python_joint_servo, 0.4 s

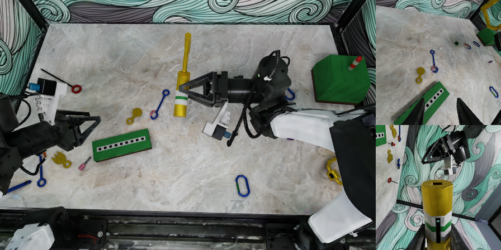R joints 24 102 47 61 -67 -106, 302 2 231, -2 100 4, -36 -5 93, 28. L joints 9 47 34 -31 42 5, 251 232 186, 64 -59 -50, -44 -81 39, 41. Camera -2 -18 698, 42 3 -91, 2 -100 -2
right.servo_j([0.427, 1.776, 0.816, 1.066, -1.165, -1.846])
right.gripper.move(0.028)
left.servo_j([0.149, 0.813, 0.596, -0.532, 0.734, 0.088])
left.gripper.move(0.041)

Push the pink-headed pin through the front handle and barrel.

right.servo_j([0.425, 1.772, 0.815, 1.069, -1.160, -1.844])
right.gripper.move(0.000)
left.servo_j([0.282, 0.767, 0.546, -0.769, 0.612, 0.423])
left.gripper.move(0.042)
